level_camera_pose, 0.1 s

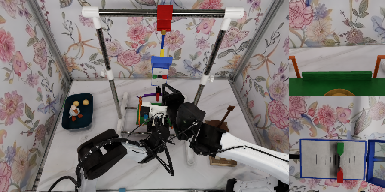R 76 489 429, -26 1 97, -2 -100 1, 40. L 64 725 480, 6 9 99, 100 1 -6, 38. Camera 887, 0 77 64, 100 0 0
R519622357474501597498400501040 L516681370506509599600501494038

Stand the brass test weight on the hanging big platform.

R519622357474501596498400501040 L517683371507510599600502492000
